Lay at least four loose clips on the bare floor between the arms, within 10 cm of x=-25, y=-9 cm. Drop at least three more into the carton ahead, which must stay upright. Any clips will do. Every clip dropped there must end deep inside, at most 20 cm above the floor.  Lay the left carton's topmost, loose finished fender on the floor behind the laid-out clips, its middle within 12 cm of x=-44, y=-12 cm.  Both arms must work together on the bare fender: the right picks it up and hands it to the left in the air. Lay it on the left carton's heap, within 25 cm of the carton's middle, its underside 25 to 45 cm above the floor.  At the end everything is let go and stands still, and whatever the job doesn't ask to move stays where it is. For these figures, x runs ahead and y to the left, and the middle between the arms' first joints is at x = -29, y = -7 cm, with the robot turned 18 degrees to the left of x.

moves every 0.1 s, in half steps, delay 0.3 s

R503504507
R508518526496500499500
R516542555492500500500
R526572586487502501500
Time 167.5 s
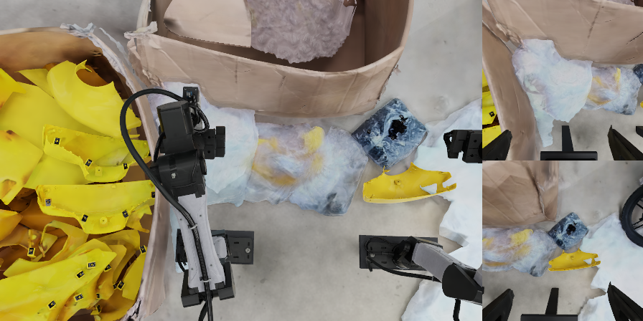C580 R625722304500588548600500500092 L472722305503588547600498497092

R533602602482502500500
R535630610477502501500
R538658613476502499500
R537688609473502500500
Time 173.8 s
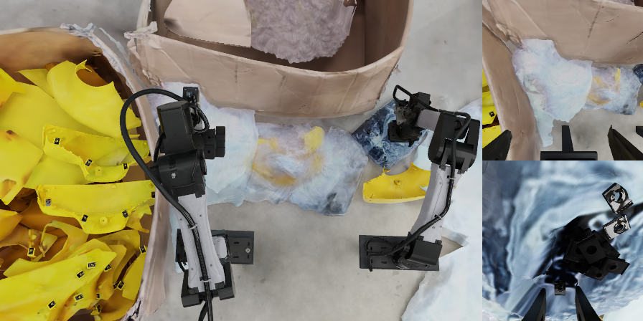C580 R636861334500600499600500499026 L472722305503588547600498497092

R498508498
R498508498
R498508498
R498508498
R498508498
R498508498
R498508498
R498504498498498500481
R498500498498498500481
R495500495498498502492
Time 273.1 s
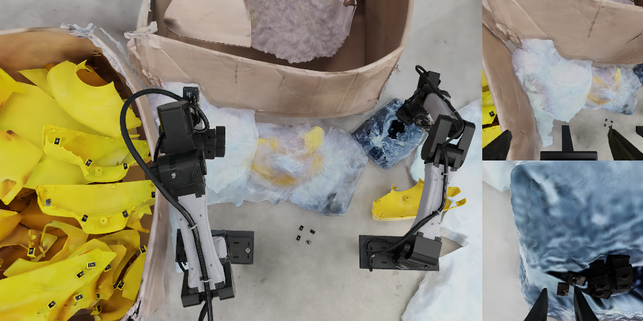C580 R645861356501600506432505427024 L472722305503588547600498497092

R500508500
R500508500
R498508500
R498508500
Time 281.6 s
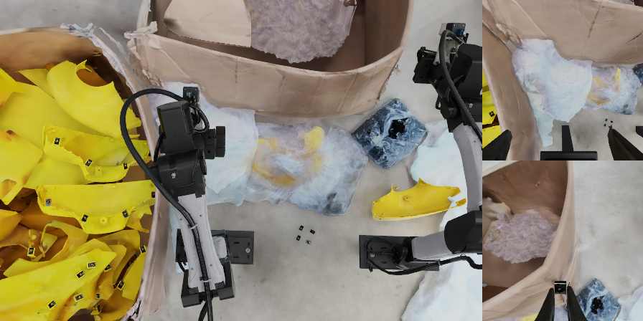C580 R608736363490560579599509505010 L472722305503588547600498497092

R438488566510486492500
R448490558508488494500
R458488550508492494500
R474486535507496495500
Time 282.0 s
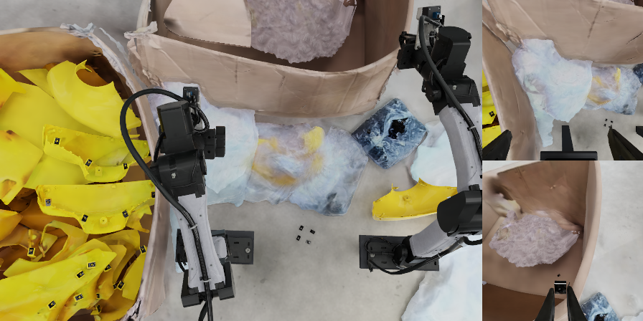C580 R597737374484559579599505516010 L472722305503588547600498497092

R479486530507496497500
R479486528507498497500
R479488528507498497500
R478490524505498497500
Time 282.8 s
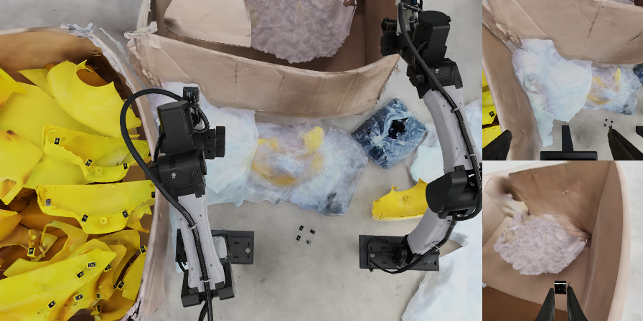C580 R589738382480558579597503522010 L472722305503588547600498497092

R488488518
R493488513
R493488511
R493486511
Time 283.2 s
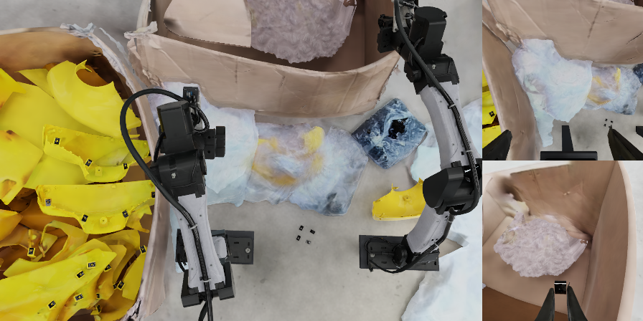C580 R587739384480558579597501524010 L472722305503588547600498497092

R493486511
R493486511
R494492507
R497496503
hold
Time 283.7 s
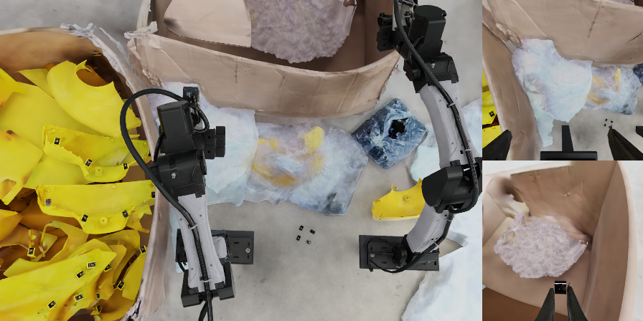C580 R587737385480557580597501524010 L472722305503588547600498497092

hold
hold
hold
hold
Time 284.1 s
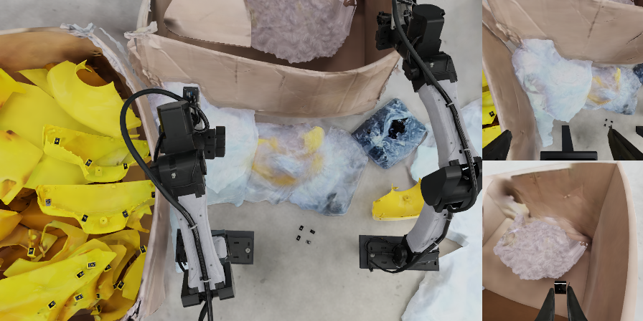C580 R586737385480557580597500524010 L472722305503588547600498497092

hold
R500498500502500500516
R500500500500500500516
R500500500500500500509
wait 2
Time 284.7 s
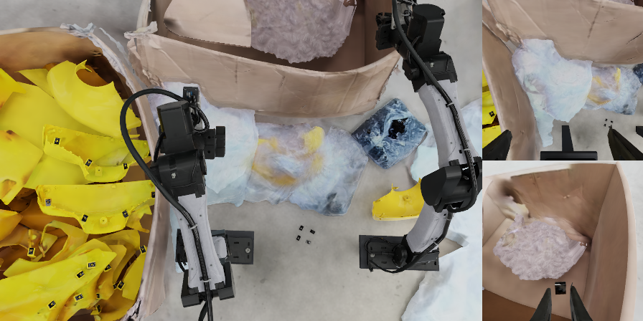C580 R586737386480556580597500524025 L472722305503588547600498497092

hold
R519500480498502500500
R537498461498504502500
R555496438496504501500
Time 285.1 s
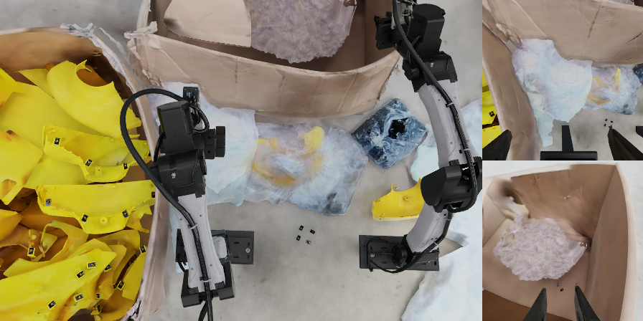C580 R586737386480556580597500524025 L472722305503588547600498497092

R568472427500506502500
R576452425503506503500
R570454424503504505500
R564470424501502506500
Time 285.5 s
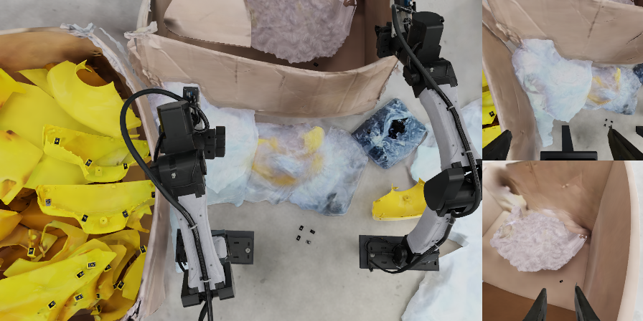C580 R591742379483561577598500521025 L472722305503588547600498497092

R562484424497502505500
R562502426494504507500
R560512425492504506500
R557518427490506508500
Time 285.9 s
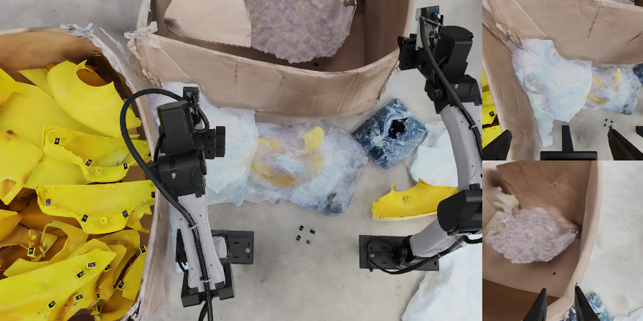C580 R603737369486561578599501516025 L472722305503588547600498497092

R556530435488508508500
R552542440486510509500
R550552442486512509500
R544560448484512509500
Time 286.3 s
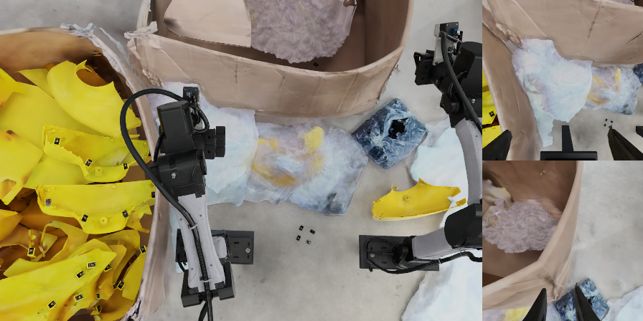C580 R614741360490565575599503511025 L472722305503588547600498497092

R539564455483514511500
R537564461485516511500
R538572466485520511500
R540580470483522513500
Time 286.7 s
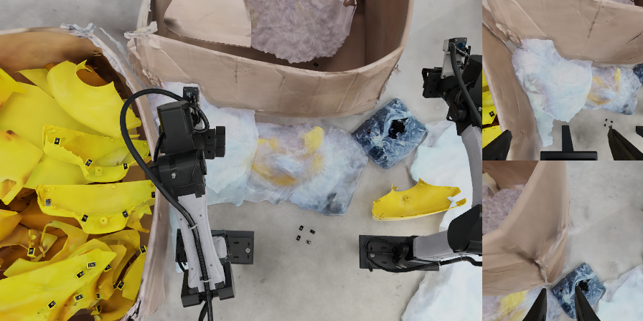C580 R621752353493572569600506504025 L472722305503588547600498497092

R539588472479522512500
R541600474477524511500
R540604476475524511500
R540602476475526511500
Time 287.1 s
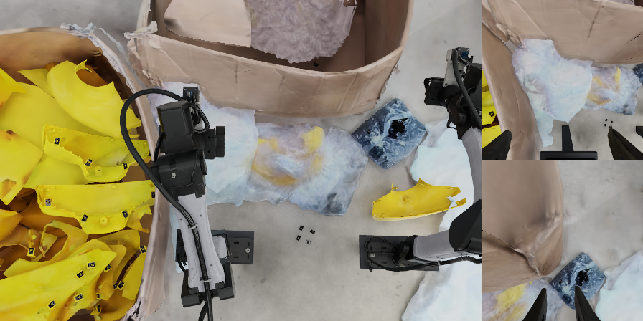C580 R626760350495576565599509496025 L472722305503588547600498497092

R538602478475526509500
R537602480475528509500
R535604479475528509500
R537602482475530509500
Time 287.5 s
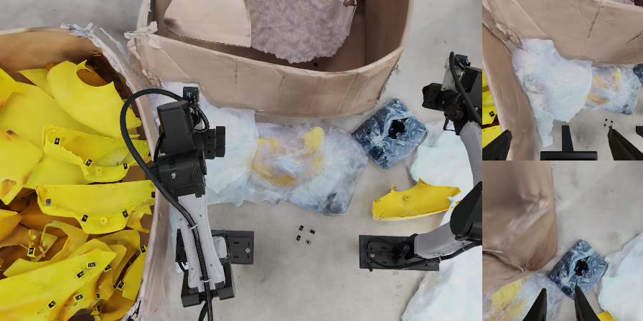C580 R631776349499583555598512484025 L472722305503588547600498497092

R536596487475530509500
R536588494478530507500
R536580502480530508500
R534578504480530506500
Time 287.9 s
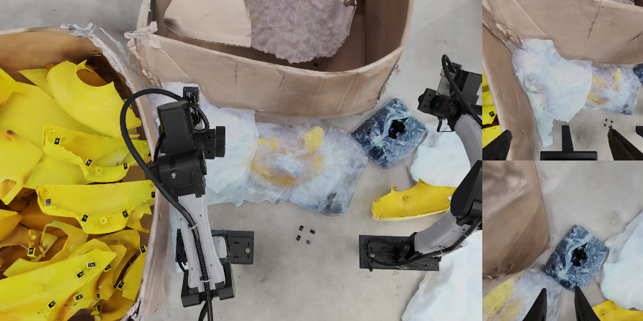C580 R634791347501590544595513473025 L472722305503588547600498497092

R534580504478530507500
R533582501478532507500
R534582502478532505500
R533582501478532505500
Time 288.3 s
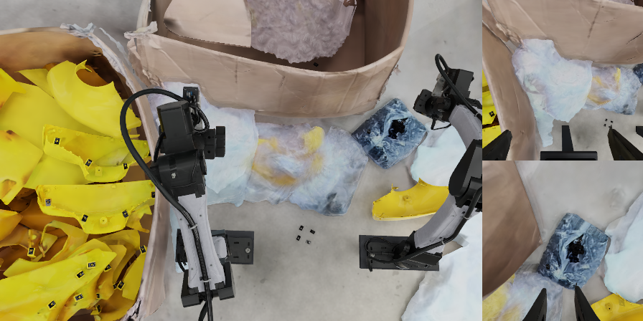C580 R638808348502595530591511459025 L472722305503588547600498497092

R532582503478530505500
R532584503480532506500
R533584501480532506500
R531584499480530506500
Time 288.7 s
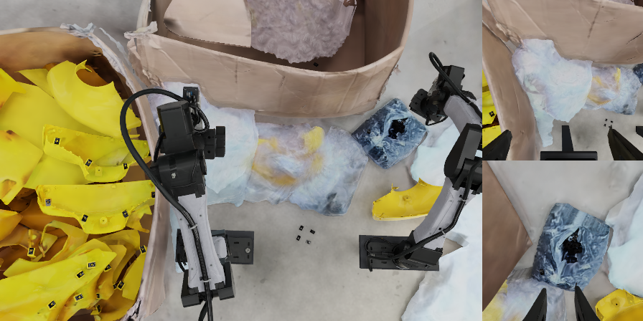C580 R641822350502598517585508447025 L472722305503588547600498497092

R531584499481528504500
R529582500483526504500
R525556497487522501500
R520548494492516500500
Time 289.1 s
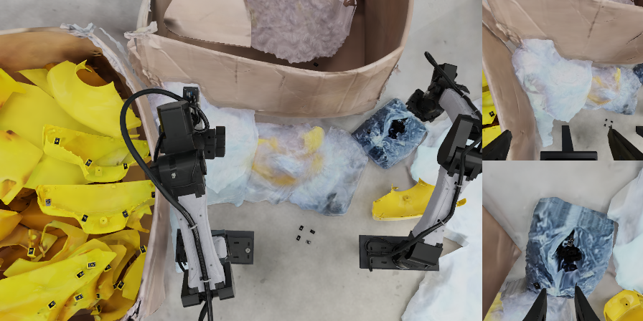C580 R644836351500600506578504437025 L472722305503588547600498497092

R517542496496514501500
R518544494496512501500
R515544487494510501500
R514538485494510501500
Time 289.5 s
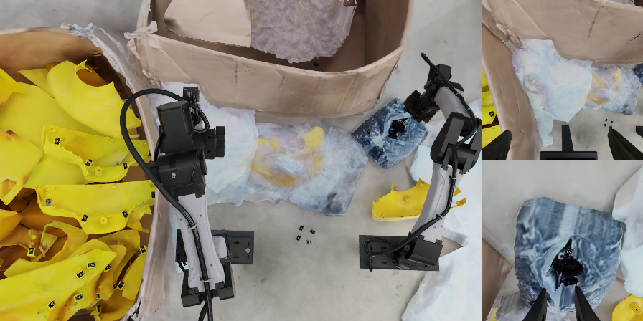C580 R645845353500600502574501432025 L472722305503588547600498497092

R513524487496508501500
R513520489498508500500
R514518491498508500500
R513522489496506501500
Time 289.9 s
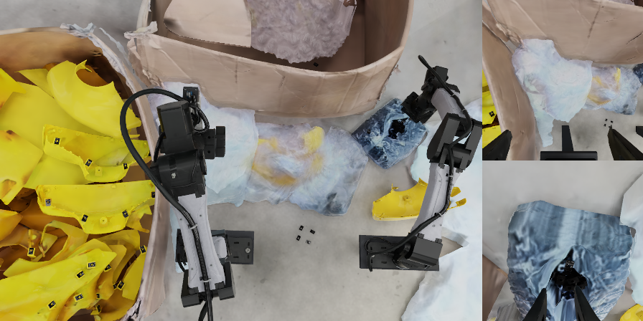C580 R645851352499600500573501431025 L472722305503588547600498497092

R513526489496506501500
R513528487496506501500
R511520486498506500500
R511514486498506500500
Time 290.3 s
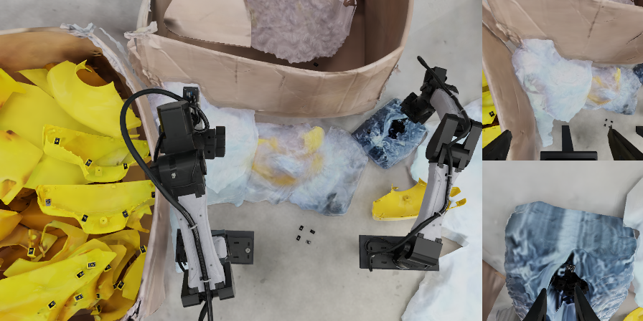C580 R646853353499600500572501431025 L472722305503588547600498497092

R512510484496506501500
R510510482496506501500
R512510482496506501500
R510510482496506501500
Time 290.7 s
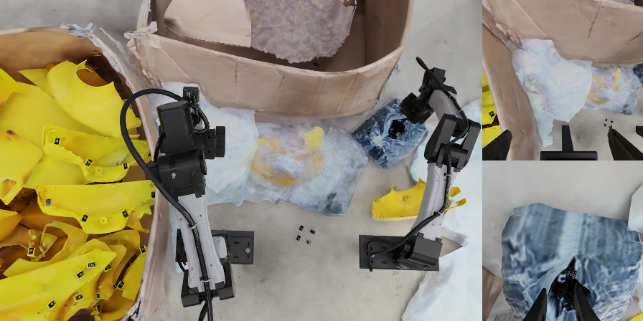C580 R646855353499600501572501431025 L472722305503588547600498497092

R510508482496506501500
R503510484496504501500
R499510485
R496508489
R495504493
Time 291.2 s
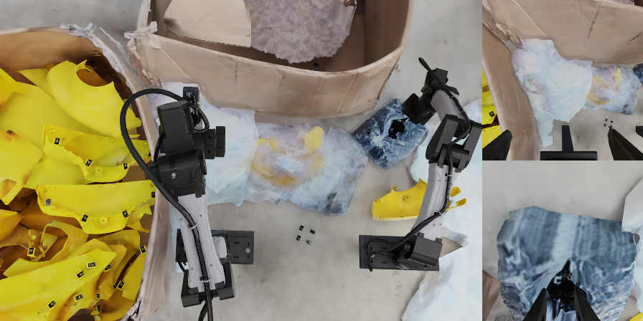C580 R648855352499600500571501429025 L472722305503588547600498497092

R498502498
hold
hold
hold
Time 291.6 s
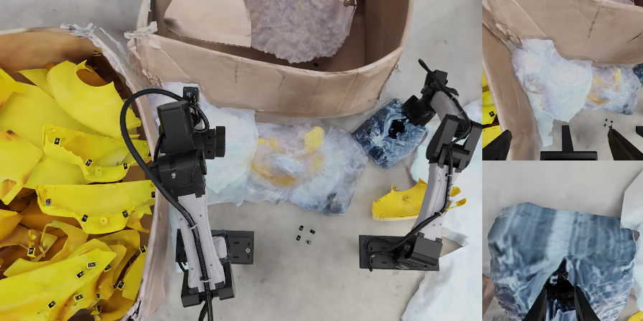C580 R647856351499600499570500429025 L472722305503588547600498497092

hold
hold
hold
hold
R499498504
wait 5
R501498496500496500500
R500500490500494500500
R499504487500494500500
R502502492
R503500503
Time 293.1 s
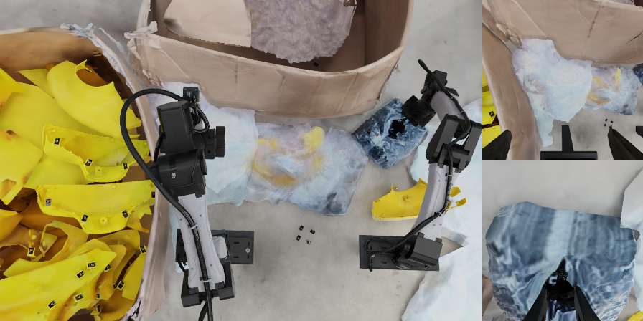C580 R647857350499600498571500429025 L472722305503588547600498497092

R505506505
R505512505
R503520503
R503522503
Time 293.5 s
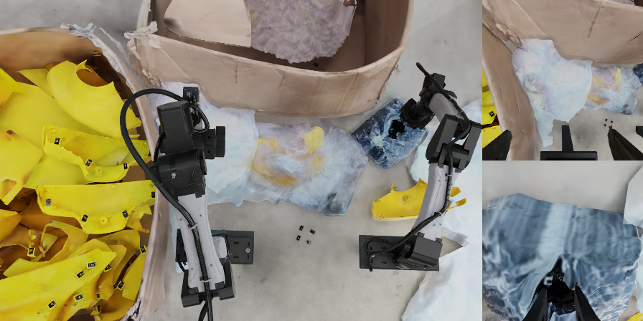C580 R647858349499600498571499430025 L472722305503588547600498497092

R506516508
R506510510
R506510510
R505508505
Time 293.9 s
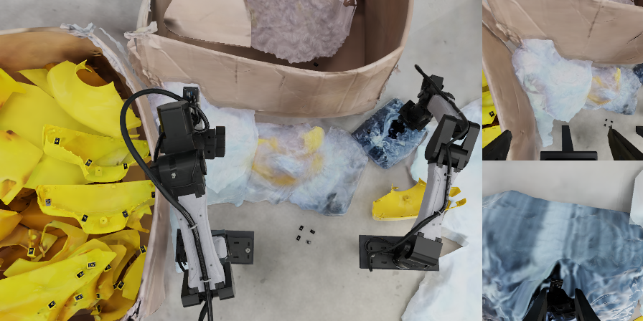C580 R646861348498600497571499430025 L472722305503588547600498497092

R505506505
R503506503502498500482
R503506505502498498482
R503506503502498500492
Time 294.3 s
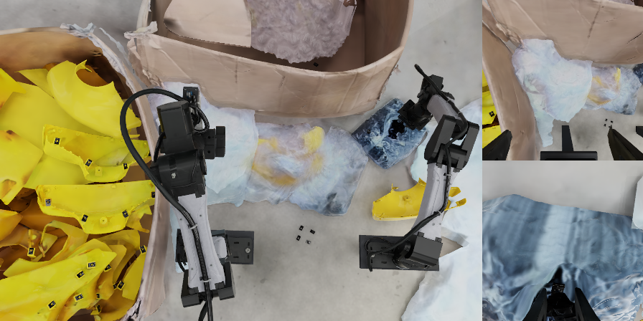C580 R647862349499600498571499430025 L472722305503588547600498497092

R503506503
R503506503
R502506502
R507486516504500499500
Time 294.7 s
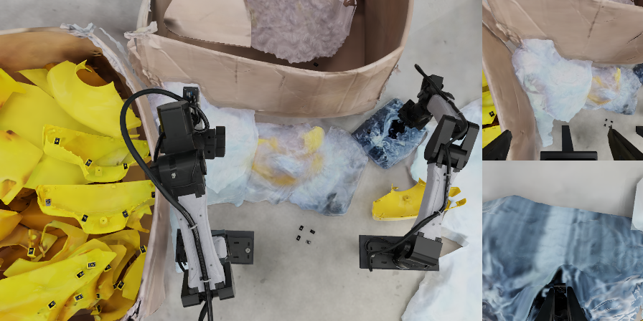C580 R647862349499600498572499431011 L472722305503588547600498497092

R511466531511500498500
R512452538513500497500
R513442542513500497500
R511414533511500496500
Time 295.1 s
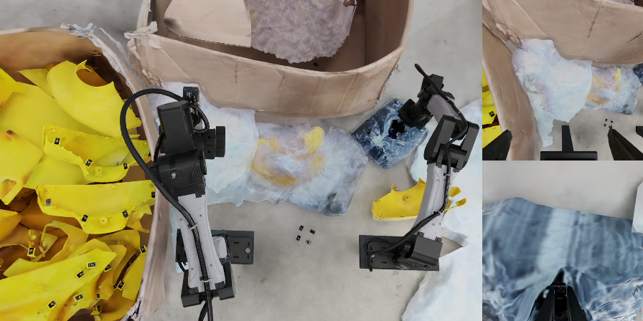C580 R647861350499600499572500431011 L472722305503588547600498497092

R510386529511500496500
R505362507504500499500
R498352489498500502500
R500388492
